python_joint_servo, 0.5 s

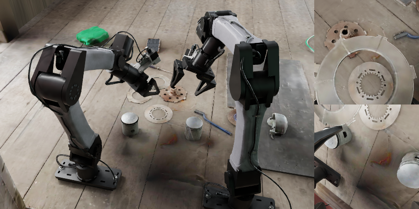R joints 24 103 99 -84 -27 3, 273 -22 186, -17 42 -89, 31 -83 -46, 92. L joints -7 77 49 -23 27 25, 331 113 128, 48 -51 -71, -68 -73 7, 88. Camera -506 -101 787, 74 16 -66, 22 -98 0
right.servo_j([0.412, 1.793, 1.719, -1.471, -0.467, 0.059])
right.gripper.move(0.092)
left.servo_j([-0.129, 1.346, 0.850, -0.403, 0.478, 0.429])
left.gripper.move(0.088)

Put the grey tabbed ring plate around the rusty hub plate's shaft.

right.servo_j([0.408, 1.787, 1.719, -1.494, -0.467, 0.053])
left.servo_j([-0.231, 1.614, 0.956, -0.117, 0.281, 0.244])
left.gripper.move(0.083)
